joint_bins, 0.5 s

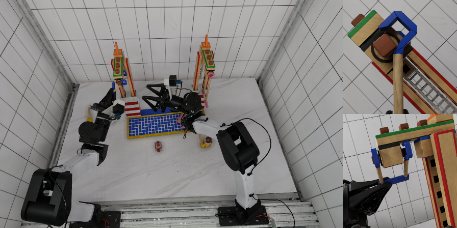R joints 30 120 79 65 -43 31, 426 74 303, 24 92 30, 96 -17 -23, 75. L joints -10 83 36 68 6 46, 418 209 322, 90 -27 35, 6 -71 -70, 6. Camera -99 -2 933, 55 -2 -83, -4 -100 0

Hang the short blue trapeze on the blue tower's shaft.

128 128 128 128 128 128 207 129 127 128 128 129 128 0
